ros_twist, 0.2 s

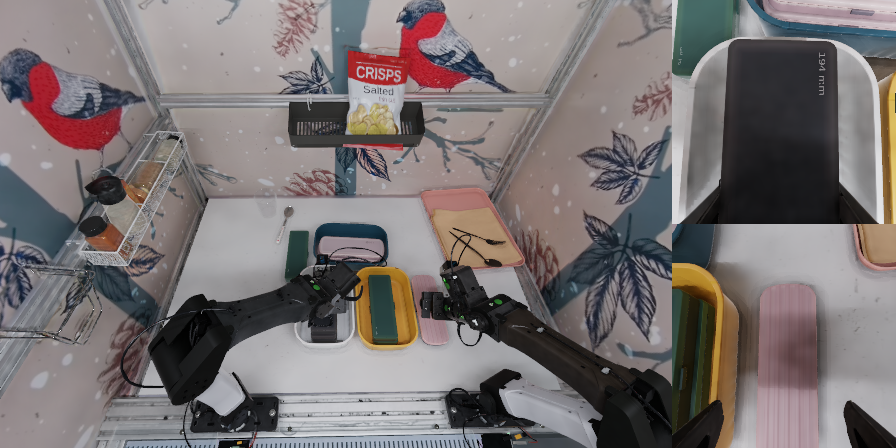R 243 -221 93, 51 8 -86, -2 -99 -10, 90. L 262 96 96, 50 0 -87, 0 -100 0, 69. Camera -128 74 882, 64 -1 -77, -2 -100 1

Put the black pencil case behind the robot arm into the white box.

right_twist: {linear: {x: 0.000, y: 0.000, z: 0.000}, angular: {x: 0.00, y: 0.00, z: 0.00}}
right_gripper: {position: 0.091}
left_twist: {linear: {x: -0.002, y: 0.002, z: -0.018}, angular: {x: 0.01, y: 0.01, z: 0.01}}
left_gripper: {position: 0.033}
